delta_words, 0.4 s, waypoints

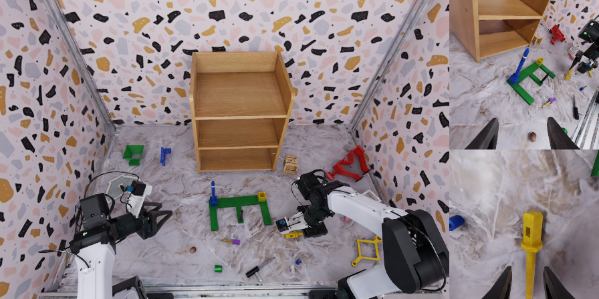R 288 843 344, -3 100 -4, -18 3 98, 33. L -169 691 343, 72 39 58, 70 -35 -62, 50. Camera 883, 1 77 64, 100 -2 0

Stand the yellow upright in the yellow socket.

R left 4 down 24 away 5 tipaway 2 tipleft 1 open 1 L right 0 tipaway 0 open 1
